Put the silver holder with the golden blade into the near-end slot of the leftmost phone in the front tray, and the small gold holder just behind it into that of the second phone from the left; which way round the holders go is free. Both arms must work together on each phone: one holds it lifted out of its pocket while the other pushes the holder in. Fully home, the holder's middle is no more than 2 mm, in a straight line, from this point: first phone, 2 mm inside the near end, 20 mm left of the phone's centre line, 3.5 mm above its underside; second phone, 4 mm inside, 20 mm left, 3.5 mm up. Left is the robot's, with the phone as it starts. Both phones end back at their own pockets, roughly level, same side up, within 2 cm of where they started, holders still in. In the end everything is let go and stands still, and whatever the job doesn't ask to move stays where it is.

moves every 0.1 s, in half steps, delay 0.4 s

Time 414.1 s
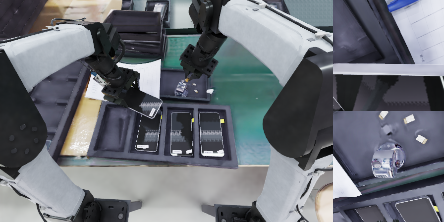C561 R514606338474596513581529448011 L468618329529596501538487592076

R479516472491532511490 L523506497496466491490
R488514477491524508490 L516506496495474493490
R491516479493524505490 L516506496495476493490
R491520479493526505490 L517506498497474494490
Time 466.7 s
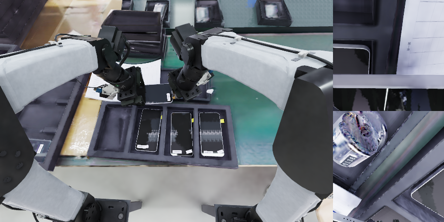C561 R505619329475596514551525417011 L476618331539591517492485598076

R492478507508500507490
R492476507508498507490
R492474507508498507490
R491472504508498507490
R493470505508498507490
R492466507509498508490
R492464507509498508490
R492462507509498508490
R492460507511498509490
R492458507511498509490
R492456507511498509490
R492454507513498510490
R492452507513498510490
R500500500500500500490
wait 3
R499492502
R499486502503500502490
R499484502
R499482502
R499480502505500503490
R499478502505500503490
R499476502507500504490
R498474503507500504490
R499472502507500504490
R498468503507500504490
R498466503509500505490
R498464503509500505490
R498462503509500505490
R498460503510500506490
R498458503510500506490
R498456503510500506490
R498458503510500506490
R498458503510500506490
R498460503510500506490
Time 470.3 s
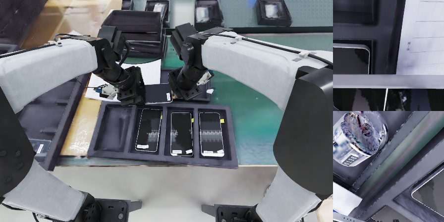C561 R505618329475596514550525418011 L476618331539590517492485598076

R498460503511500504490
R498460503511500504490
R498460503511500504490
R499460502510500506490
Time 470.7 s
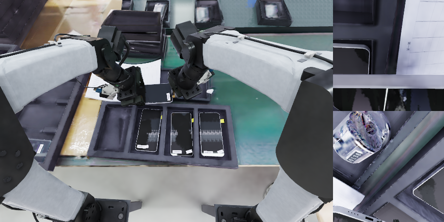C561 R505617329474595515550527418011 L476618331539590517492485598076

R499460502510500506490
R499462502510500503490
R499466502510500503490
R499468502509500505490
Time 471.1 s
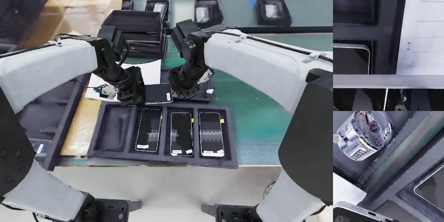C561 R504615329474595516550528418011 L476618331539590517492485598076

R499468502509500505490
R499468502509500505490
R499468502508500502490
R499474502507500504490
